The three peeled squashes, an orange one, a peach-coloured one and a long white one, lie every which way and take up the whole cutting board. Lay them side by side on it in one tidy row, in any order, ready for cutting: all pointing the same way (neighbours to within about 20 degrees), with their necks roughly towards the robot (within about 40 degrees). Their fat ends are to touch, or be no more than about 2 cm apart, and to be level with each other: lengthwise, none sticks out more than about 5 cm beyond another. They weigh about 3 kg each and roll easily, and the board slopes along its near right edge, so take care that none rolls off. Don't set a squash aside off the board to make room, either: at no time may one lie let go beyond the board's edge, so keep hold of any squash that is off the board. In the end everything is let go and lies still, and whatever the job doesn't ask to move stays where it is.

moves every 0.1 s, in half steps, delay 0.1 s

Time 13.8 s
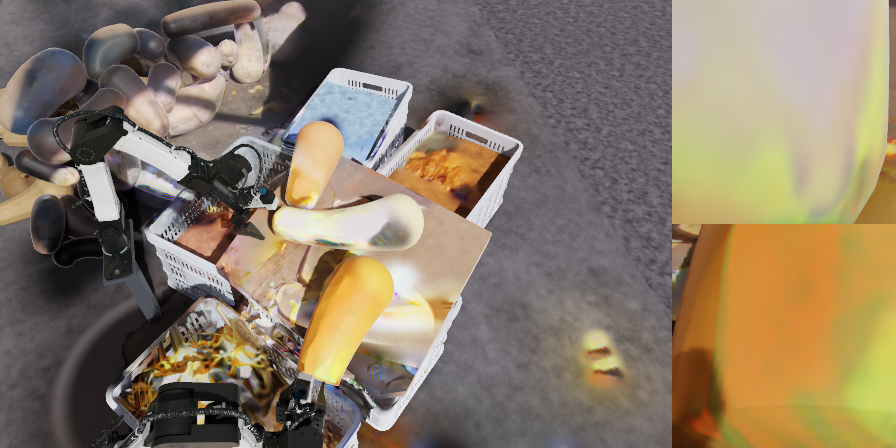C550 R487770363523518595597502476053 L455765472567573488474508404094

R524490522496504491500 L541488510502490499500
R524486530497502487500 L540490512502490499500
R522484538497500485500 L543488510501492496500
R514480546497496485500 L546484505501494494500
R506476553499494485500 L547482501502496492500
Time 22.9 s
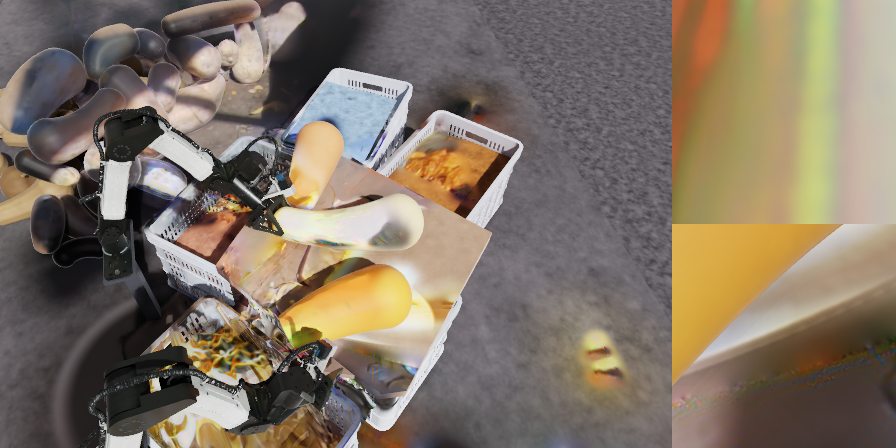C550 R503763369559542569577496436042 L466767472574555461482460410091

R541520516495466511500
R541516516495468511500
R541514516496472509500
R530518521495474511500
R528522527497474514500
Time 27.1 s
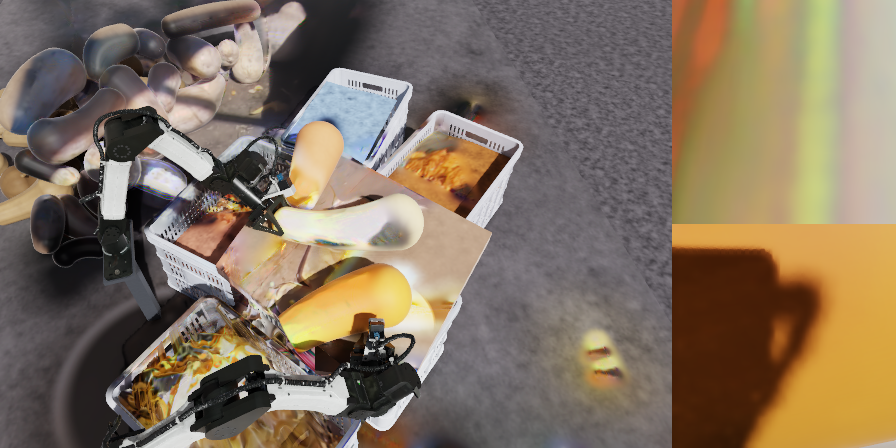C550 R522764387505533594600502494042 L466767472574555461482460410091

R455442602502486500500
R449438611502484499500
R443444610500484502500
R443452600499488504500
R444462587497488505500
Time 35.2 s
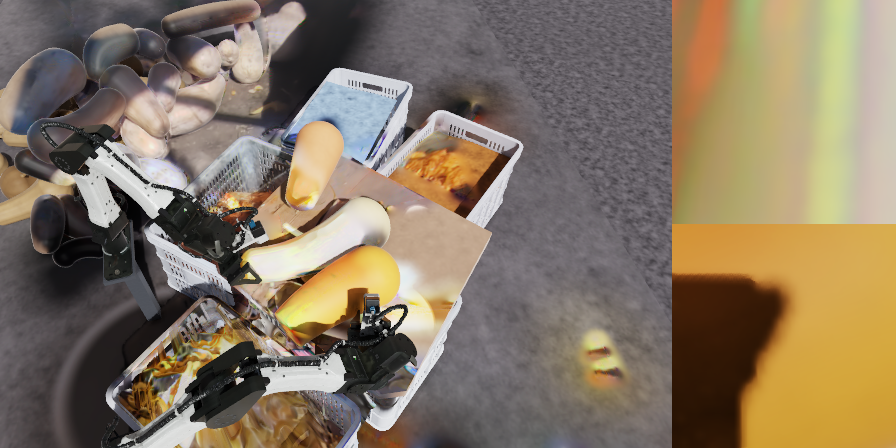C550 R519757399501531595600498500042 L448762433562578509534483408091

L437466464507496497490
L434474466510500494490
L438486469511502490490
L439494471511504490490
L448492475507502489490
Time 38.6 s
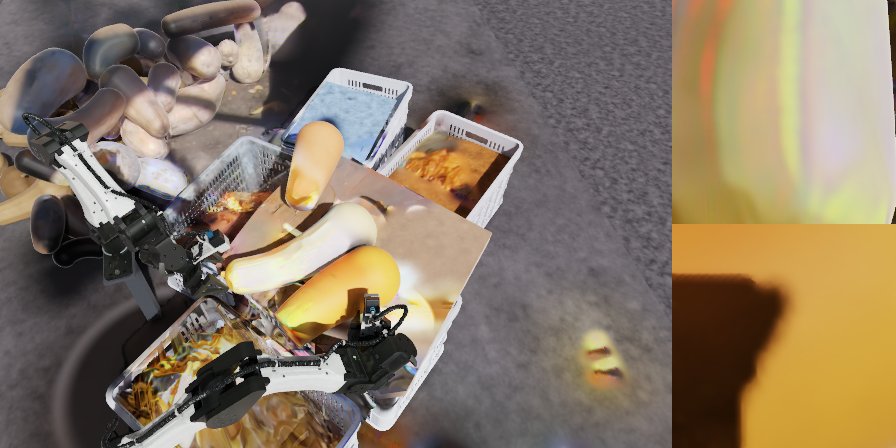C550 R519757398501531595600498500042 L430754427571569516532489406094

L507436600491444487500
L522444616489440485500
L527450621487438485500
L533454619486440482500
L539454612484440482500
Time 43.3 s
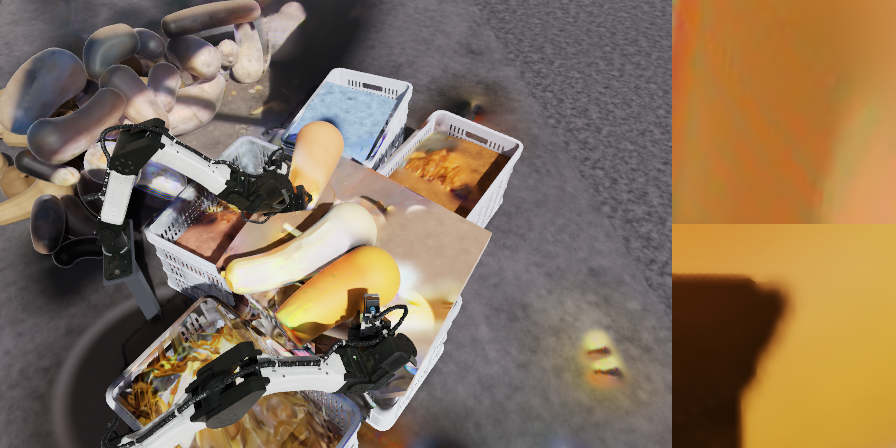C550 R519757398501531595600498500042 L472762494549562561586454478094

L508516510497506505500
L507518512497506505500
L505518512497506505500
L501516506497506505500
L498516501496506507500
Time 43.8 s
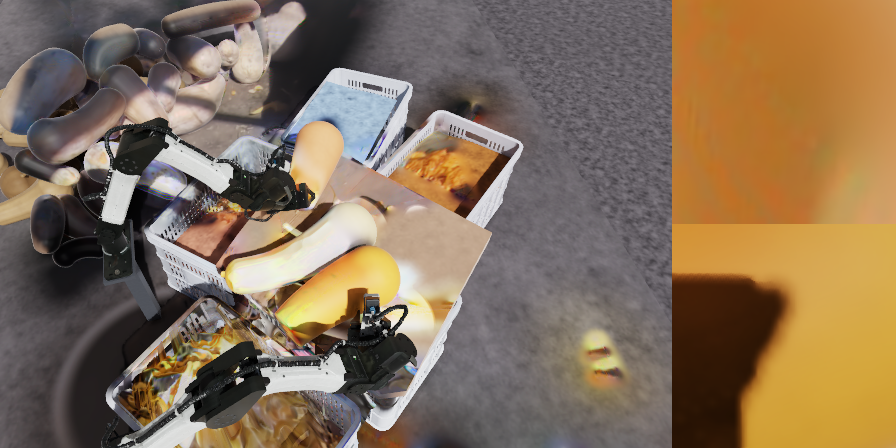C550 R519757398501531595600498500042 L474763496550562560585453478094

L496516501498506508500
L496516501498506508500
L496516501498506508500
L496514499498504508500
L494514499499504506500
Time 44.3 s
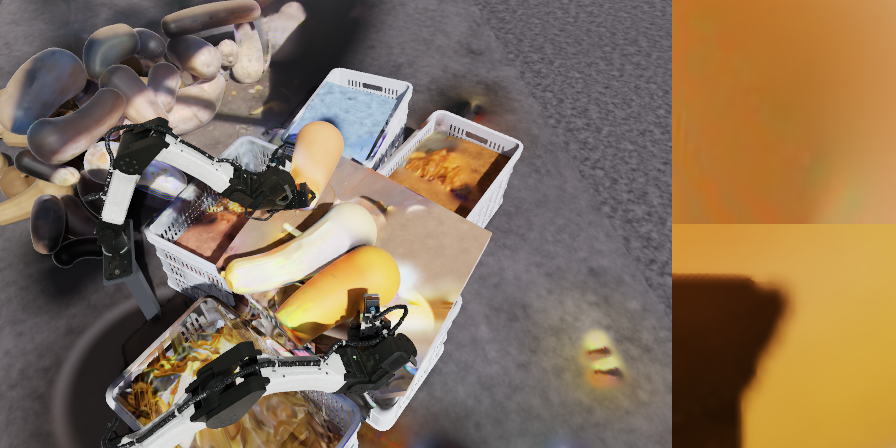C550 R519757398501531595600498500042 L474763496551562559585453476094

L494514499499502506500
L492512498
L492510498
L492510498
L492510498
L492510498
L492510498
L492508498
L494508499
L494508499
L494508499
L495506497
L494506499
L494506499
L494506499
L494506499
L494506499
L496506499
L496506499500500502460
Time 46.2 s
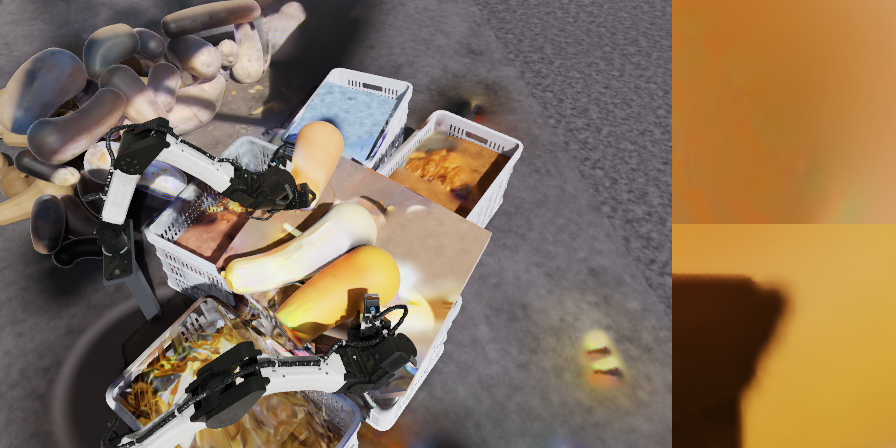C550 R519757398501531595600498500042 L474764496551563559585454476094

L496506499500500502460
L494506499499500504460
L494506499499500504460
L494506499500500502460
L496500499495500503490
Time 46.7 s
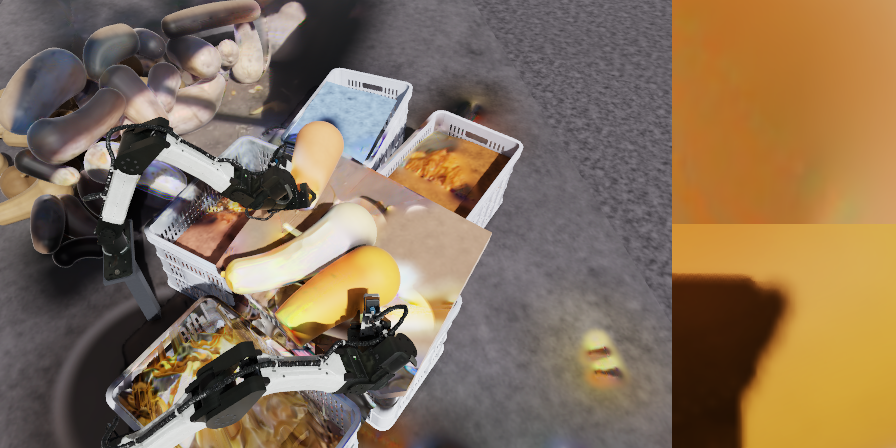C550 R519757398501531595600498500042 L474764496551563559585453476093

L496492499491500504490
L496486501488502507490
L493478503487504513490
L491474504486506517490
L486468507489508522490
L484466508494512525490
L479462511499514531490
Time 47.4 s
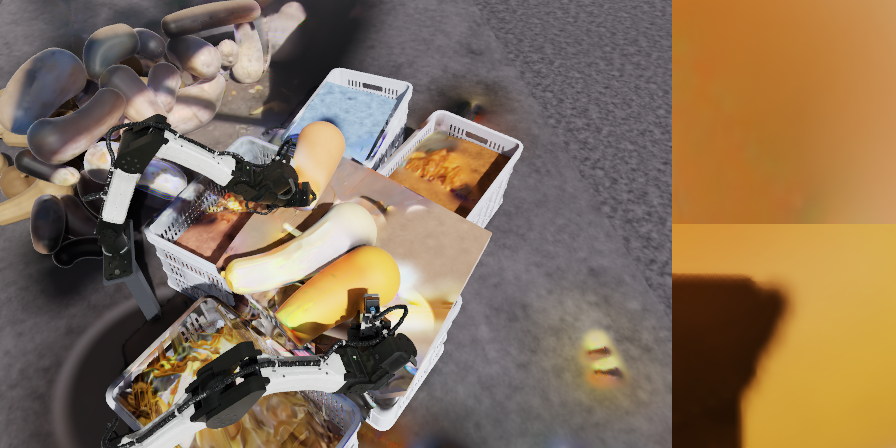C550 R519757398501531595600498500042 L474763496547572551588462472093

L476462513507516532490
L475462517512520536490
L477464517516520535490
L479462520520522536490
L480464522525522535490
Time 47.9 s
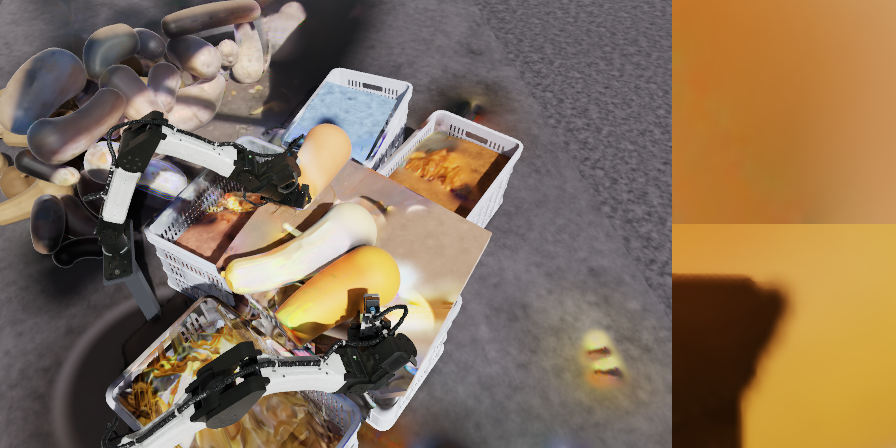C550 R519757398501531595600498500042 L470763497538579548589483458093

L480462524530526538490
L482460524536526539490
L484460525540528540490
L491460522544526541490
L495460521546524540490
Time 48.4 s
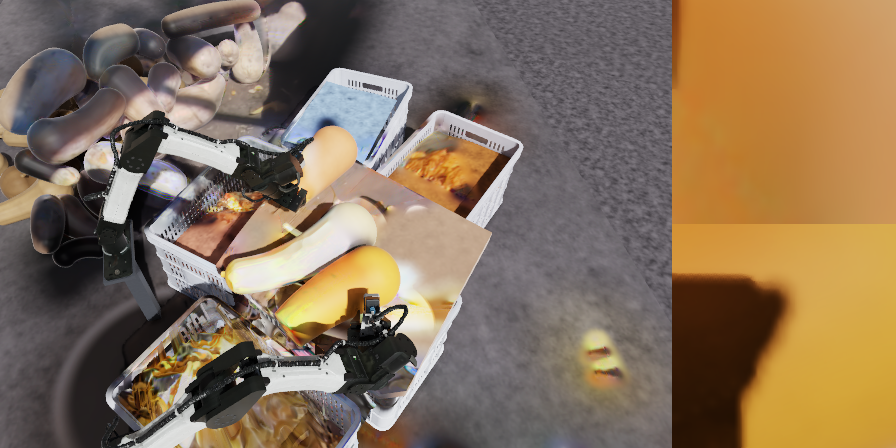C550 R519757398501531595600498500042 L466763499527581552580510442093

L499460522550522539490
L502458519551520537490
L506458518551520535490
L510456517550518532490
L508462516556520532490
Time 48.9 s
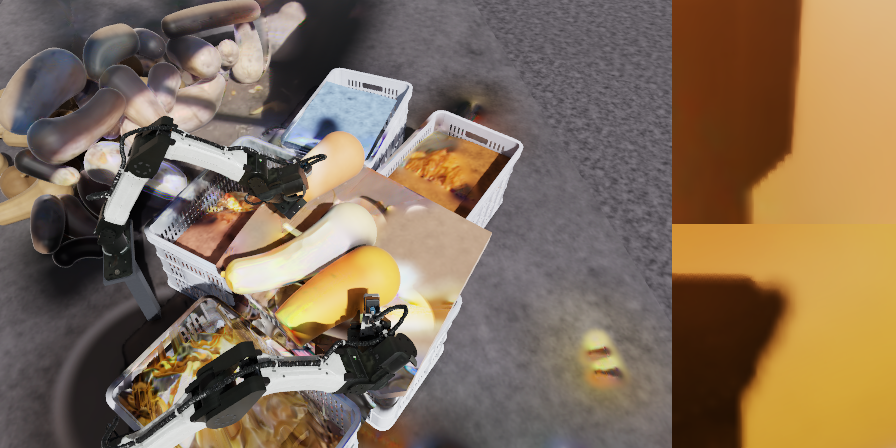C550 R519757398501531595600498500042 L465763499517574565566541437093

L508470516561522529490
L509476514558520522490
L509480513554516515490
L512482511546510507490
L515486508541508501490
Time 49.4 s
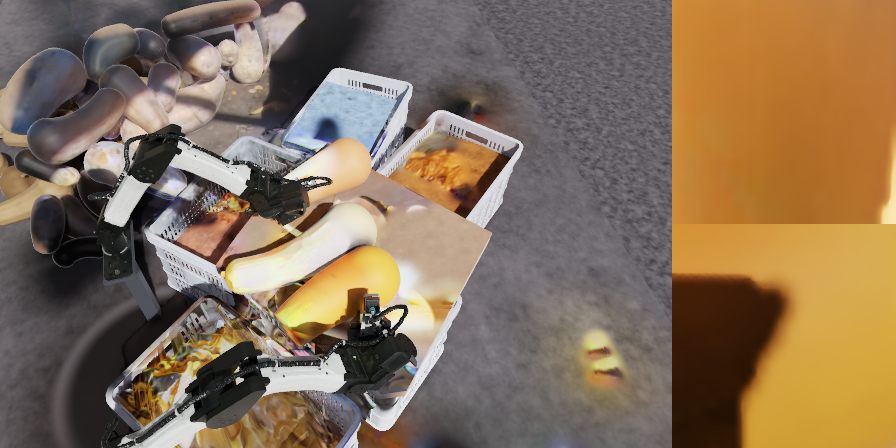C550 R519757398501531595600498500042 L465763499515557581547568444093

L513492507539506499490
L513494507536504496490
L512496509530500495490
L512496509521498491490
L512496511513494487490
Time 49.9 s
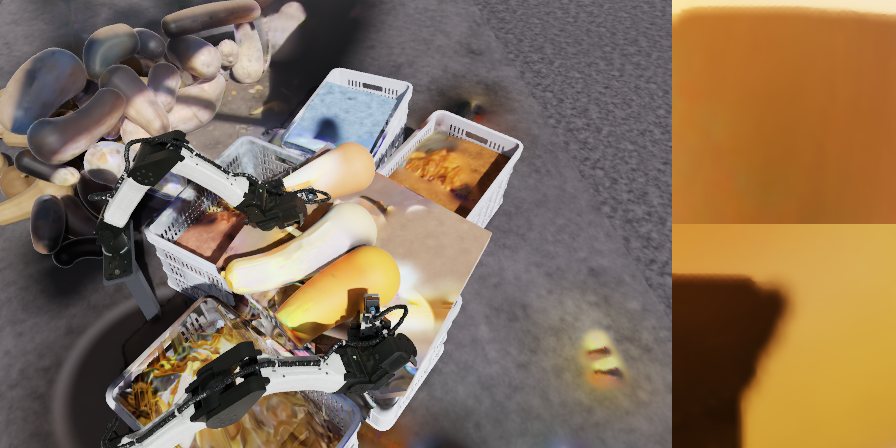C550 R519757398501531595600498500042 L465763499518544588538580453093

L512496511510494484490
L511496513508494483490
L511496513506494483490
L509496513504494484490
L509496513504494484490
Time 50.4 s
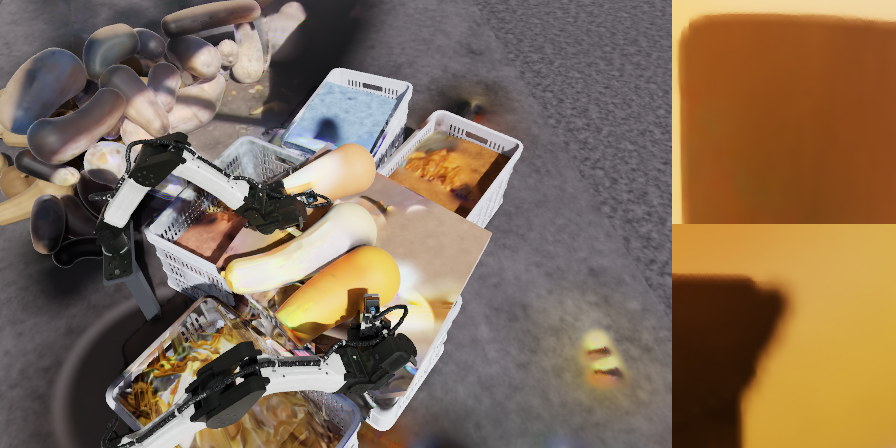C550 R519757398501531595600498500042 L465763498518541589537581455093

L509496513504494484490
L509496513504494484490
L509496513502494484490
L509496513502494484490
L509496513502494484490
L509496513502494484490
L504500507502496492514
L498502501502500500500
L494502499
L497498493
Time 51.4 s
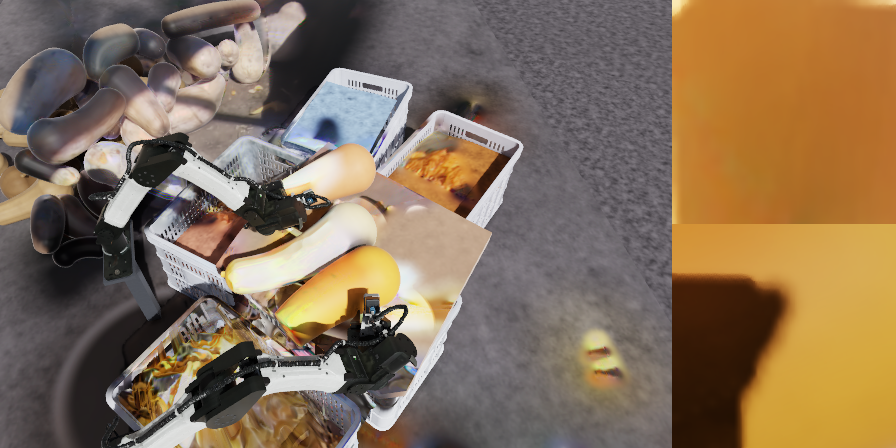C550 R519757398501531595600498500042 L464764499517540590536583457093

L493498486494504492500
L486498480488504489500
L483498477472508481500
L486496474459512474500
L494494474441518461500
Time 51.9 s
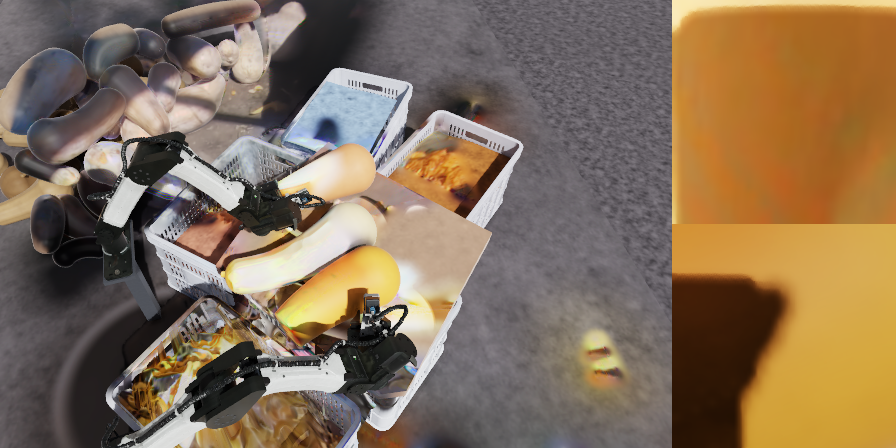C550 R519757398501531595600498500042 L459764498518543589540579454094

L509492478427520446500
L528490478413522434500
L543484473407524426500
L554476470405526424500
L562466463404526422500
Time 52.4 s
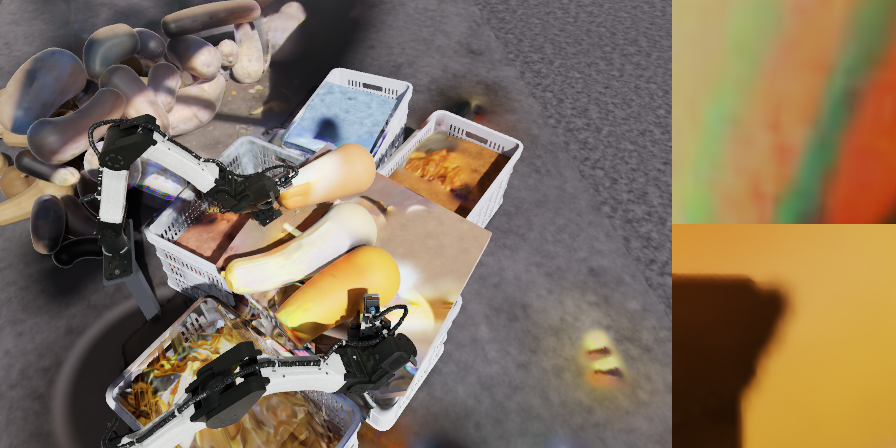C550 R519757398501531595600498500042 L452769501535571561554538425094

L569458461411526425500
L577446461419526425500
L583436460436524433500
L588426467449522437500
L591418479466518443500
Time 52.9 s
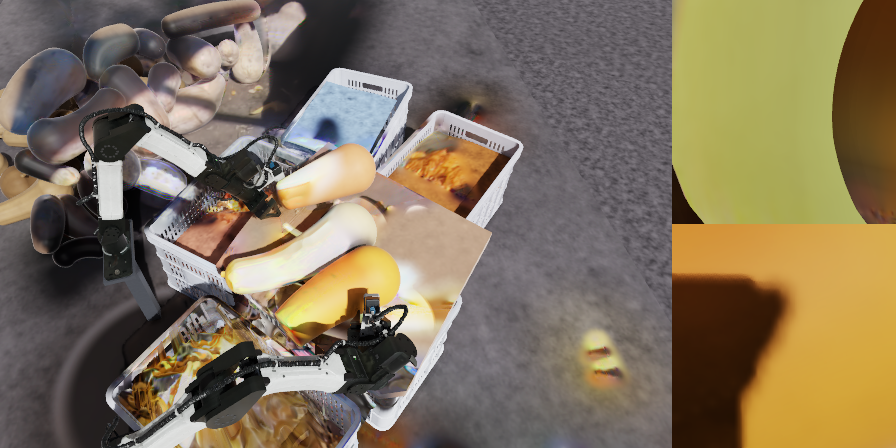C550 R519757398501531595600498500042 L452775498553582522555486418094

L591418491480514448500
L588418500492510455500
L589410505500508457500
L591404507504508456500
L589404505504510456500
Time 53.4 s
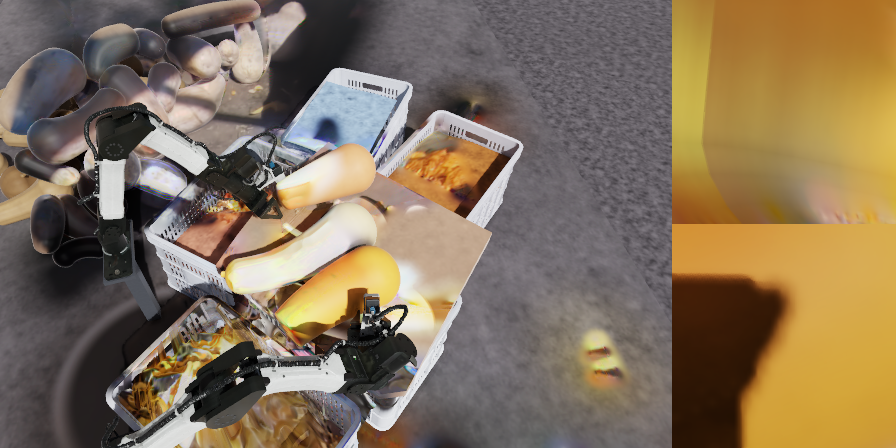C550 R519757398501531595600498500042 L454777497557582512554474420094

L589404505506510456500
L587404504506510456500
L587404504506510456500
L585404506508510457500
L583406505510510459500
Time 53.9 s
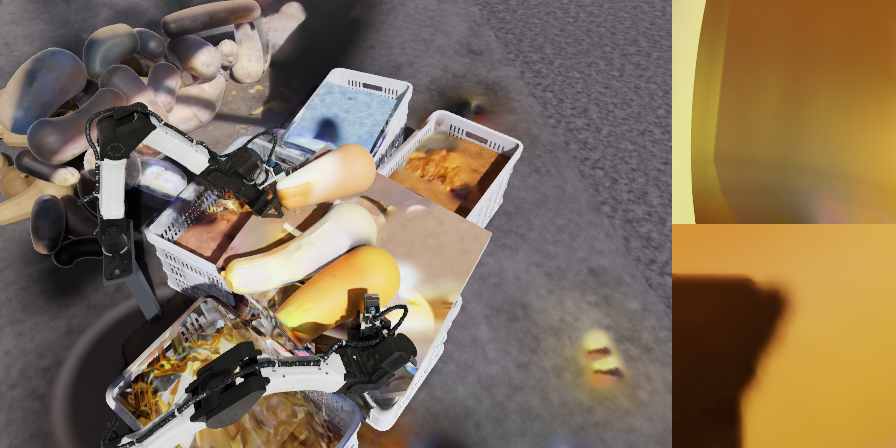C550 R519757398501531595600498500042 L454777498557582511555473421094

L581406507510510457500
L579408506512510458500
L579412506512510458500
L579412506513510456500
L579412506515510456500
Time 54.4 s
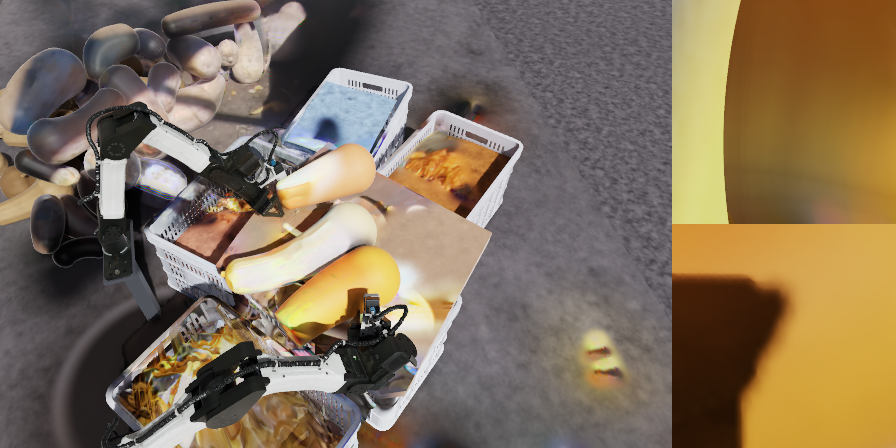C550 R519757398501531595600498500042 L454776498556582510556472422094

L579412506515510456500
L579412506515512456500
L579412506515512456500
L579412506515512456500
L579412506515510456500
L579412506515512456500
L579412506515512456500
L500500500500500500500
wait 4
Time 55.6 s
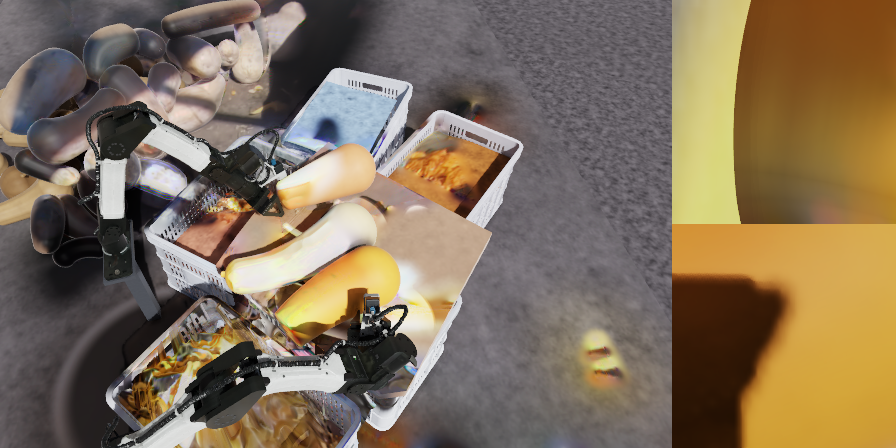C550 R519757398501531595600498500042 L454776498555583510556472422094

hold
L495490497
L487478493
L484462490504502493500
L480446487505504489500
L483430486509508481500
L486422489511510478500
L492428492517514473500
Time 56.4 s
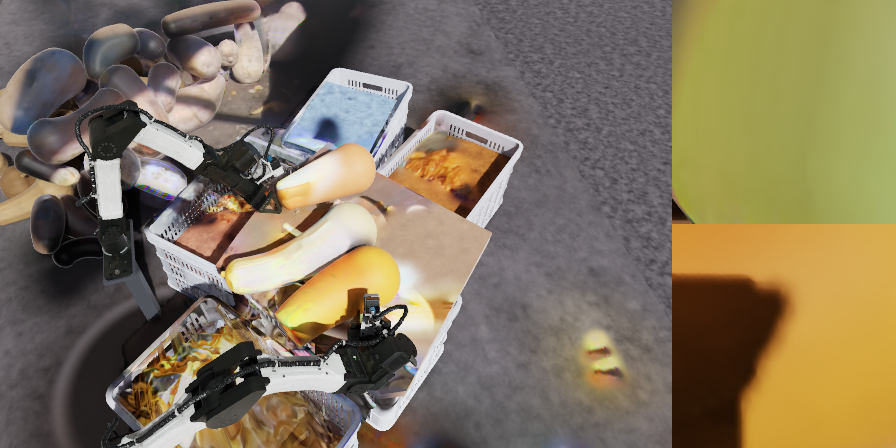C550 R519757398501531595600498500042 L455767496563577508551467420095

L482446498521512474500
L471484501515506487500
L470506507511500498500
L472514512509496504500
L470516513509494506500
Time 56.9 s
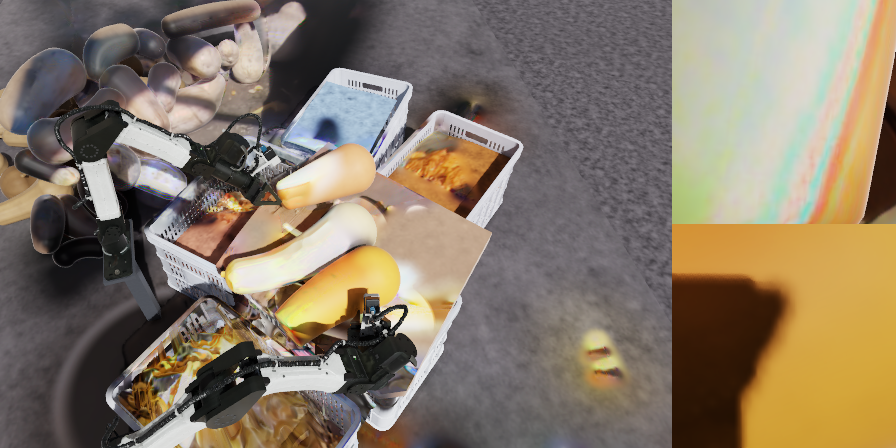C550 R519757398501531595600498500042 L457758493575566505537465414095

L466520514508492508500
L464522514506490510500
L470520515506490510500
L479508518506490508500
L486506517505492505500
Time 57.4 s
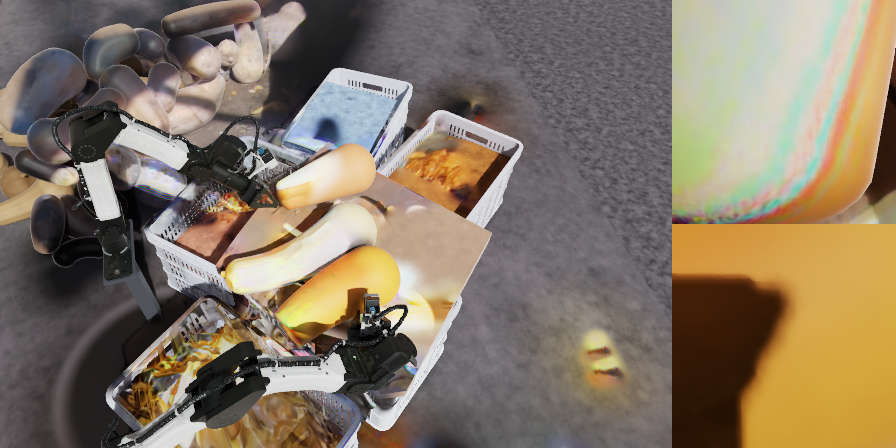C550 R519757398501531595600498500042 L455759493574567507538467414095

L489506512503494505500
L490510506501496506500
L494510501
L495508497
L497506495
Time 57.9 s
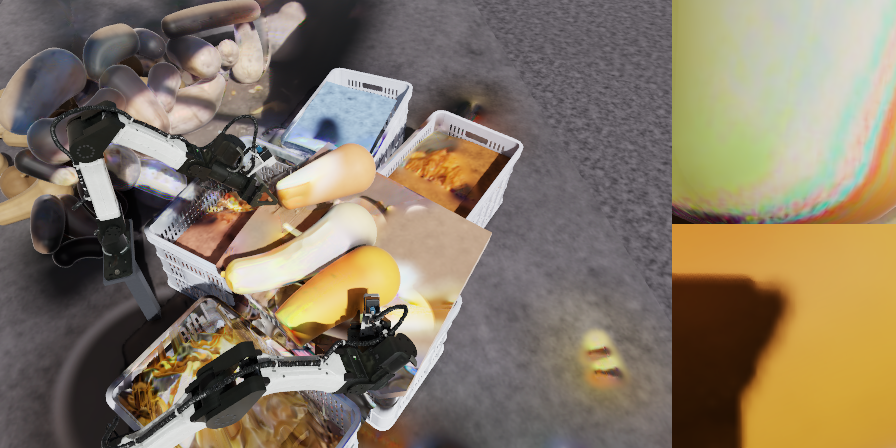C550 R519757398501531595600498500042 L453759495573568511541469414095

L497504495
L499502496
hold
hold
hold
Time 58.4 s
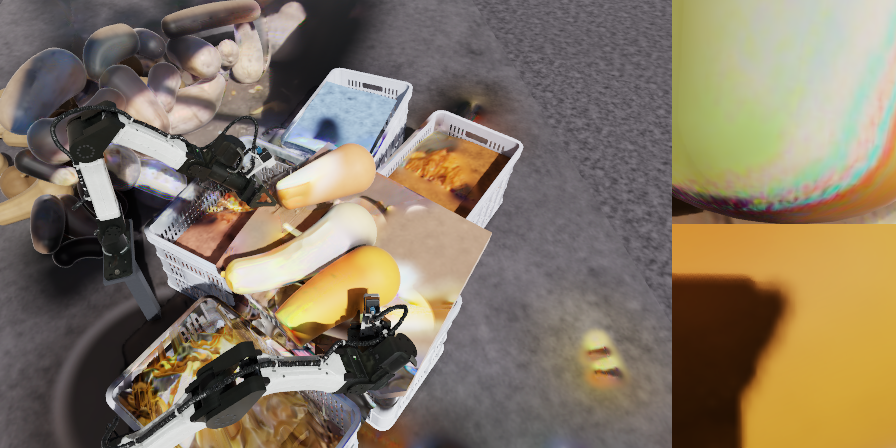C550 R519757398501531595600498500042 L453760495571569510542470414095

L502498499
L504498499
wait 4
L512502509500504498500
L521506517
L532510520
L542516520
L543516516
L542512514499504496500
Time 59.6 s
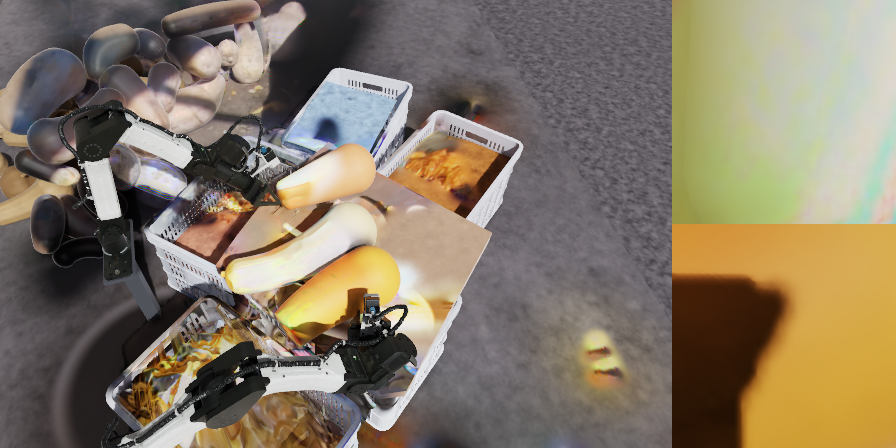C550 R519757398501531595600498500042 L456762497570570510542470414095

L534506512499504496500
L533504510499504494500
L533504510499504494500
L531504507499504494500
L533504508499504494500
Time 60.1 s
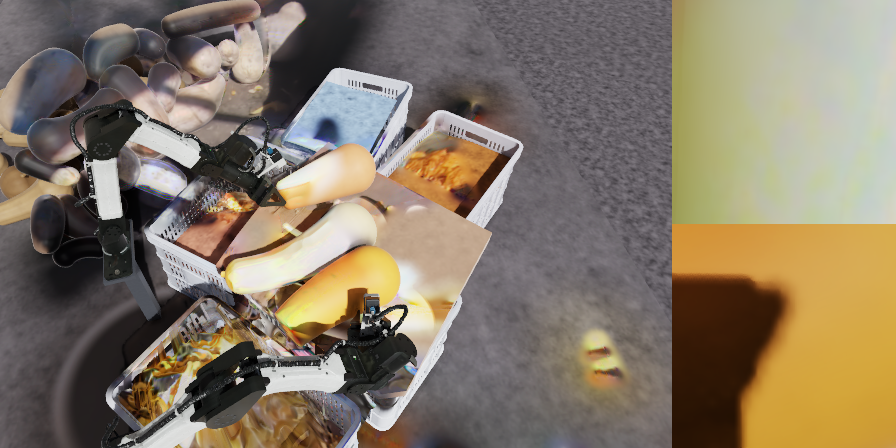C550 R519757398501531595600498500042 L459764498570571510542470414095

L535502510499504494500
L531502509501504494500
L528502511501502494500
L524504510
L524504510
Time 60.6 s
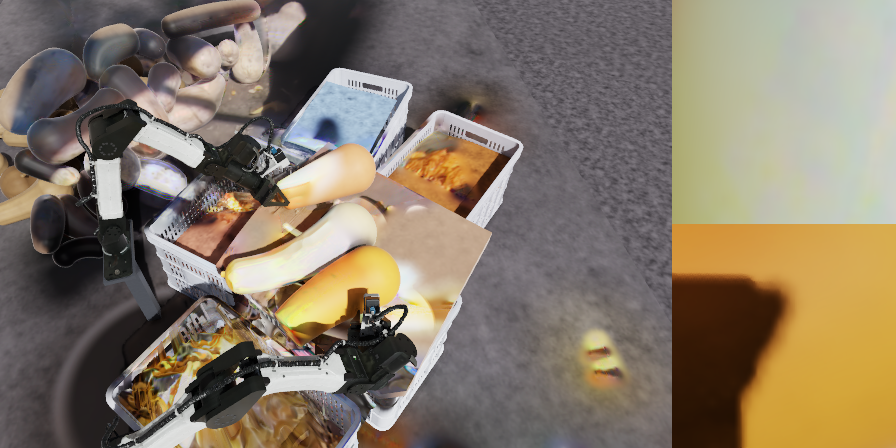C550 R519757398501531595600498500042 L461764499571570508541469414094

L522504509
L520504509
L519502509
L519502509
L519502509
L517502508
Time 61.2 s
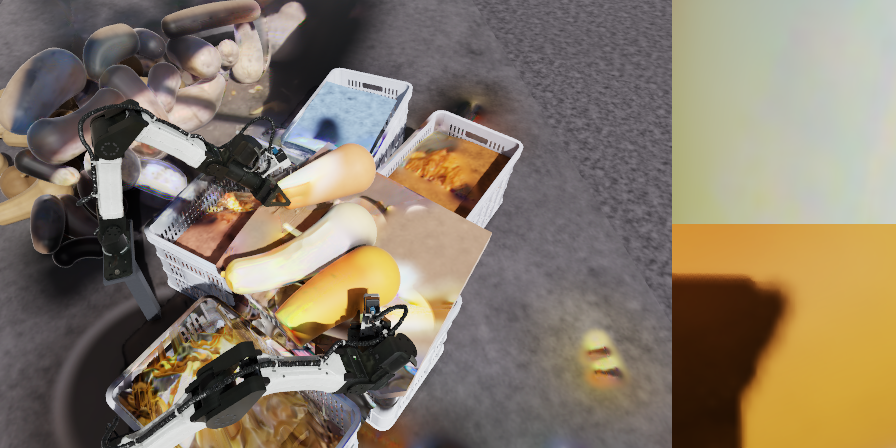C550 R519757398501531595600498500042 L463765499571570508540469414094

L511500507
L507498506
L503498505
L501498504
L499498504
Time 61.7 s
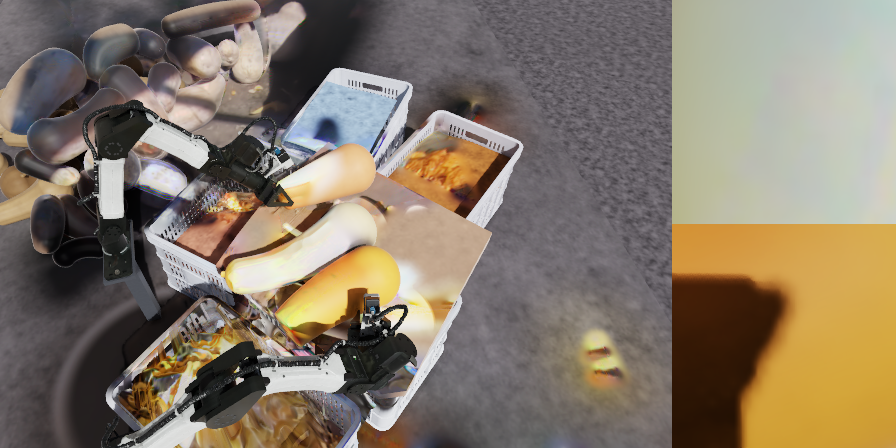C550 R519757398501531595600498500042 L464765499572569507539468413094

L501498504
L501498504
L499498504
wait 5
L499498504500498500460
L500498502500498500460
L499500504502498500460
L499500504502498500460
L499500504502498500460
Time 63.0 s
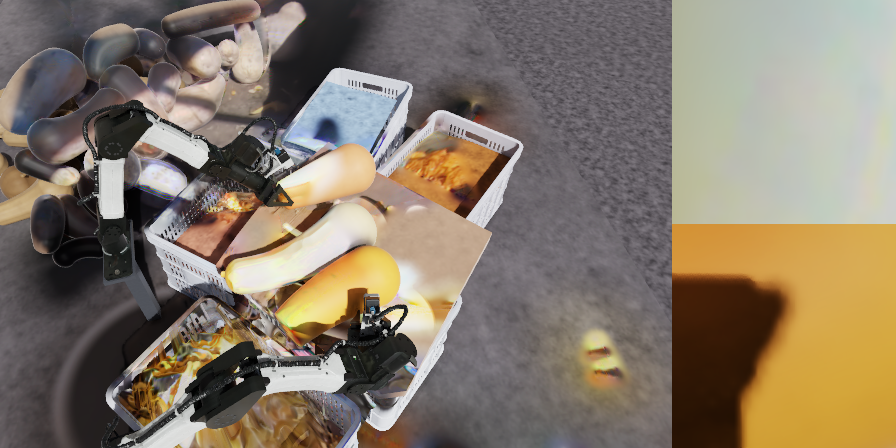C550 R519757398501531595600498500042 L464765499573568507538468413091

L499494504499498504490
L501488506499498506490
L499484504498498510490
L498480501498498510490
L490478498500496510490
L483476492502496511490
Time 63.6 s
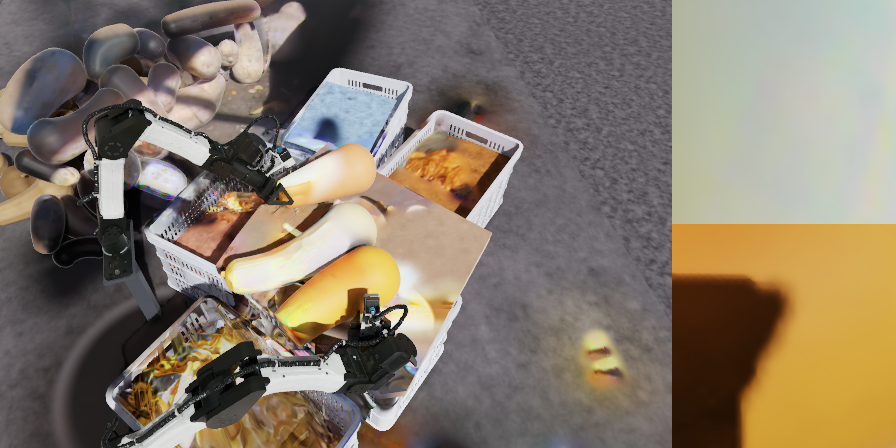C550 R519757398501531595600498500042 L465764499570571506539469413091

L475476484505496514490
L466476480507494514490
L457476473509494514490
L450476470509494514490
L442476466509494514490
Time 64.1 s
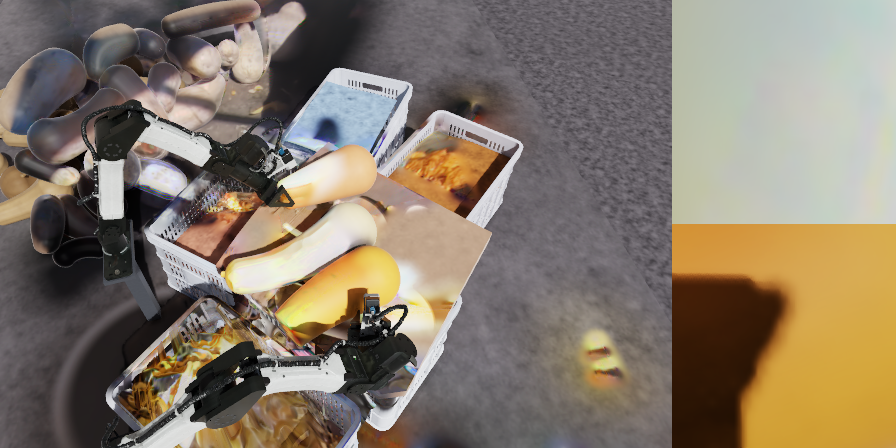C550 R519757398501531595600498500042 L465764497567574512541477412091

L437476460511494513490
L436474460511496513490
L437474460514496511490
L441472463514494511490
L444474460516496512490
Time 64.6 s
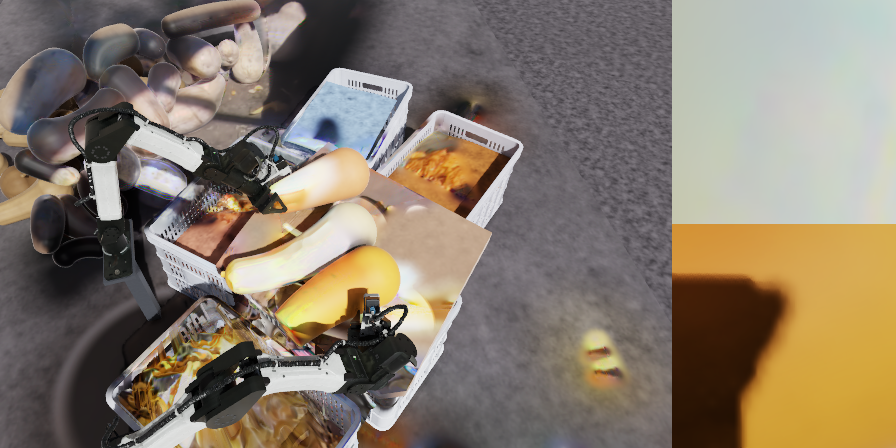C550 R519757398501531595600498500042 L458764493561576520545488411091

L446472460516496510490
L446472458516496510490
L447472456516496510490
L449474457518496510490
L449474455518498510490
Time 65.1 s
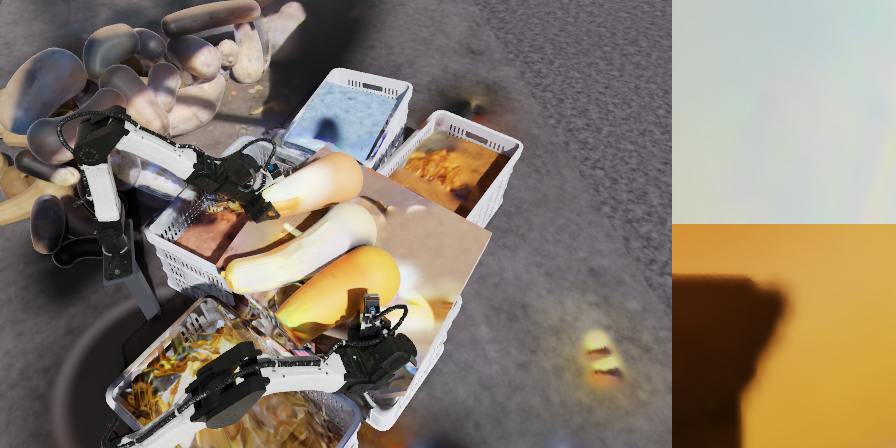C550 R519757398501531595600498500042 L454763488556577532546503411091

L447476455520498511490
L448476453520498511490
L448478453521498513490
L447476456523500514490
L445476456527502517490
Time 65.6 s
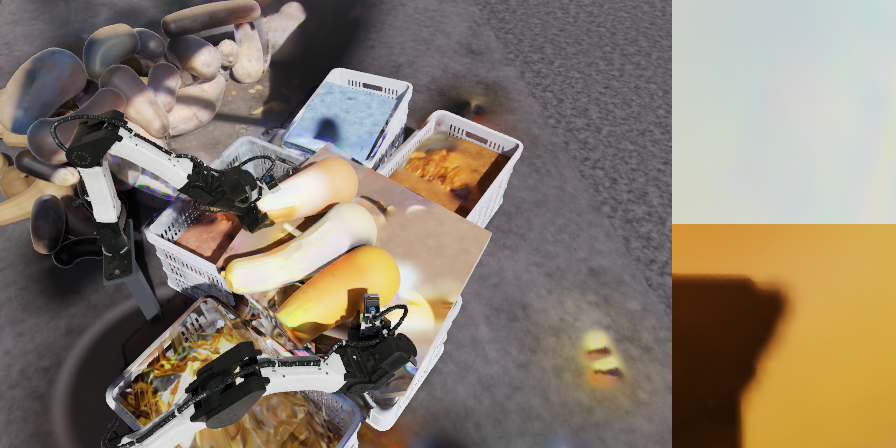C550 R519757398501531595600498500042 L450763482550575543548518414090

L444476458527502517490
L444474458529502517490
L444480460530502513490
L445484462530502511490
L450490468527500506490
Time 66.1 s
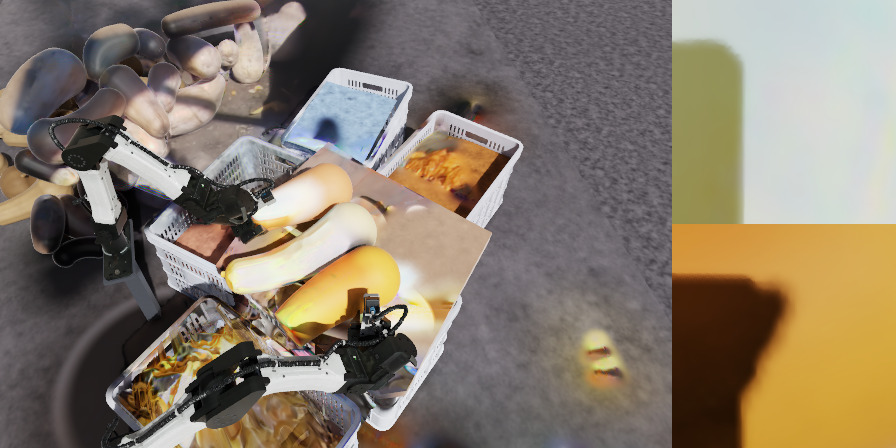C550 R519757398501531595600498500042 L445763476545571555546535418090

L455492473524500504490
L461492481520498501490
L466494486519498498490
L470496487517498498490
L472498489517496498490
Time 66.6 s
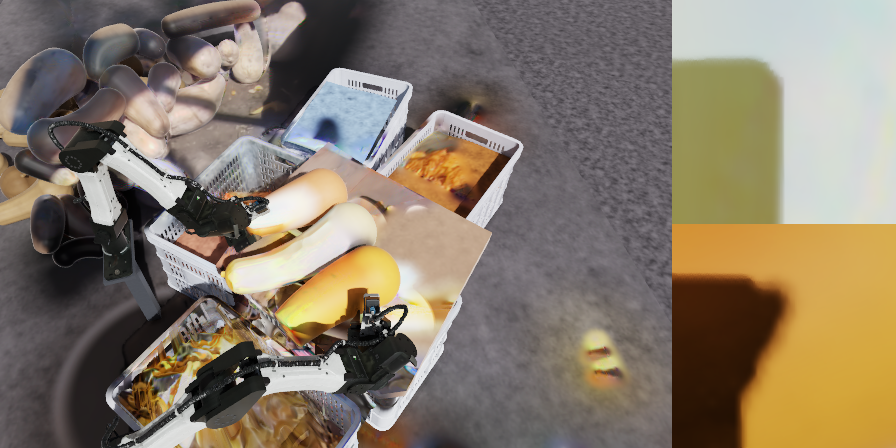C550 R519757398501531595600498500042 L443764472545566560544542421090

L477500494515496497490
L482502498515496497490
L482500500513496499490
L484498500513496499490
L484498500509498498490
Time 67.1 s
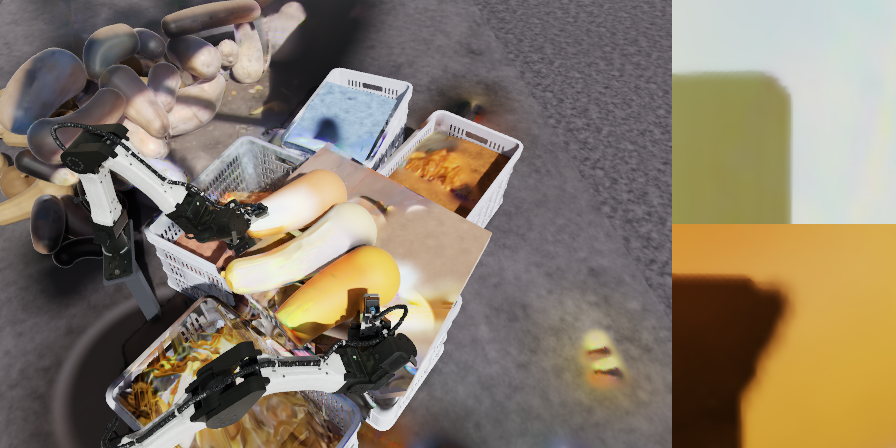C550 R519757398501531595600498500042 L443764471545563563545545423090

L483498502509498498490
L483496502509498498490
L483496502508498500490
L483494502508498500490
L483494502508498502490
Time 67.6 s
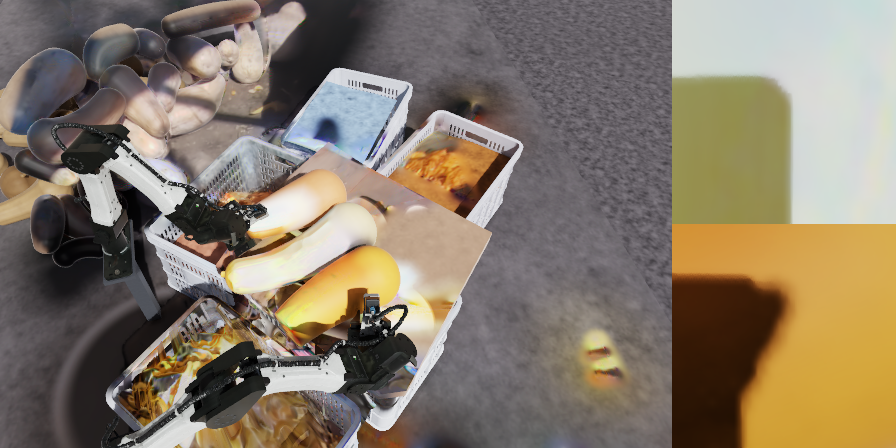C550 R519757398501531595600498500042 L442765471546562563545545423090

L485494503508496502490
L485494503506496501490
L485494503506496501490
L485494503506496501490
L485494505506496501490
L485494505506496501490
L486494505506496501490
L486494505506496501490
L493498503504498499514
L502502500500500498505
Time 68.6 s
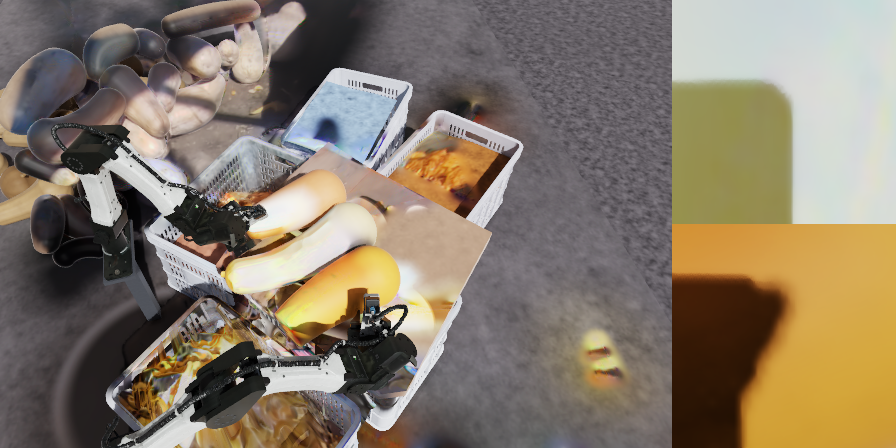C550 R519757398501531595600498500042 L442765471547562564545545423090

L491498496501500496505
L480502489
L468502486
L461498482495502505500
R499492477 L453492481492502508500
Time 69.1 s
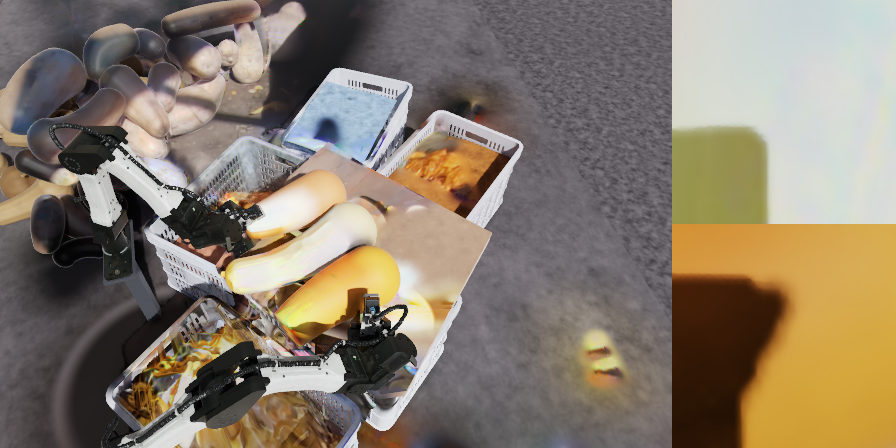C550 R519757398501531595600498500042 L441761470550555567549545426094

R500486457 L445492481493502513500
R492470440498504501500 L436484485488504516500
R485456426493508504500 L429478487485506519500
R470428427488514505500 L426464501475510521500
R464406436485516503500 L428454508466512521500
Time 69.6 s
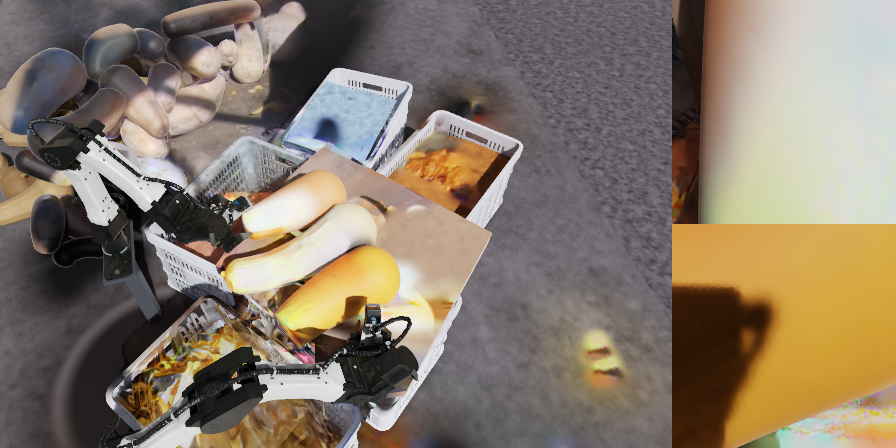C550 R519755389504533594600501496042 L435749468553554566553540425094

R457404440481522504500 L432454519458516523500
R457414440478524505500 L438458526455520526500
R461438441477526509500 L452464521457524527500
R466454443478526513500 L461470507457528525500
R473474450480522516500 L469488493463530526500
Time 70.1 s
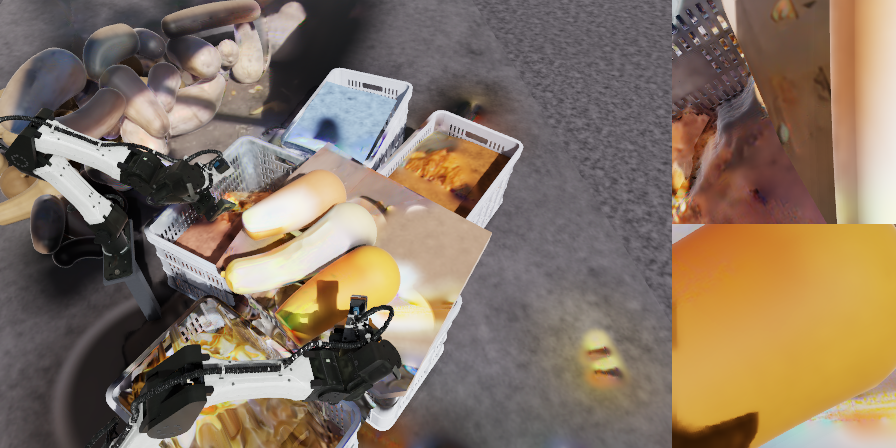C550 R512735381515541590599497485042 L427733478555563555554524419094

R477486458484520517500 L473498483465530525500
R483500469488514516500 L480512473472528522500
R485506476491512512500 L485516468475526517500
R488506481493508511500 L489516467480522514500
R490502483496508509500 L491512469481520512500
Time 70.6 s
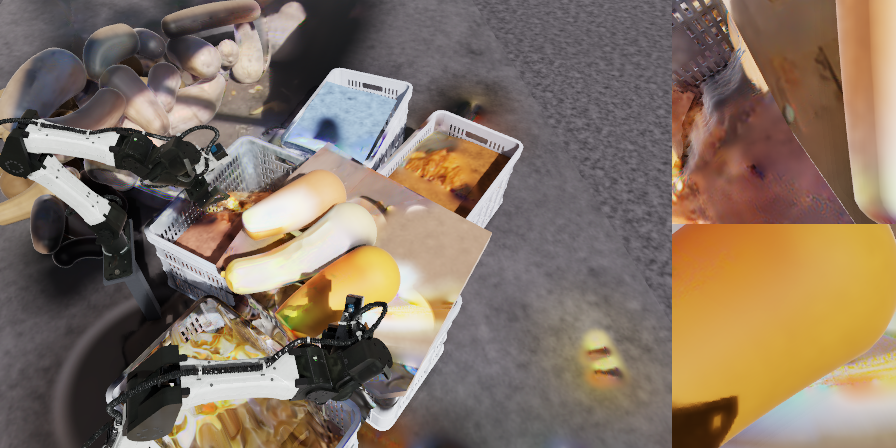C550 R510734377519547586598499479042 L425731479554570548548521415094

R491496486496506507500 L492512473481518510500
R491496486497506505500 L492510473481516510500
R493494488499504504500 L494508474484514506500
R496496491 L498506475486514505500
R499500496 L499508479487510503500
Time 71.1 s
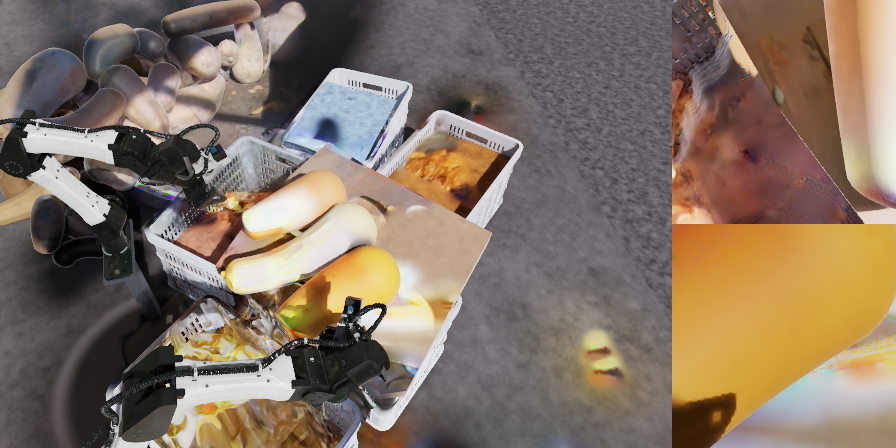C550 R509733375520548585597501477042 L423732478553573543544519412094

R498504500 L502506484489508502500
R498504501 L503504488494504501500
L504502493
L503500497
hold
